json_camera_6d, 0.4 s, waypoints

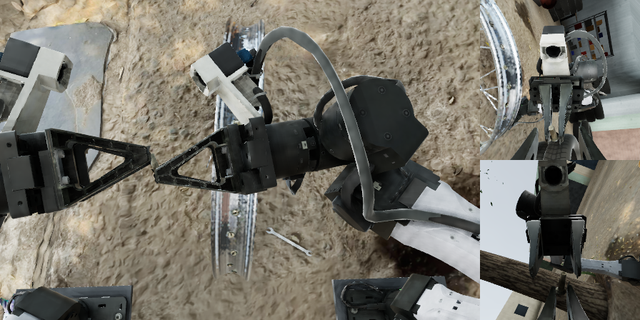R -68 13 323, -96 19 -21, -21 5 98, 9. L -97 -2 312, 96 -18 22, 22 -4 -97, 38. Camera 870, 1 -33 -94
{"right": {"position": [-0.068, 0.013, 0.323], "rotation": [-0.196, -0.981, 0.012, -0.208, 0.053, 0.977], "gripper": 0.009}, "left": {"position": [-0.097, -0.002, 0.312], "rotation": [-0.184, -0.983, -0.001, 0.221, -0.040, -0.974], "gripper": 0.038}}

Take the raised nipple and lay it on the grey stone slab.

{"right": {"position": [-0.068, 0.013, 0.324], "rotation": [-0.196, -0.980, 0.014, -0.207, 0.055, 0.977], "gripper": 0.000}, "left": {"position": [-0.094, -0.005, 0.315], "rotation": [-0.198, -0.980, 0.014, 0.246, -0.064, -0.967], "gripper": 0.038}}
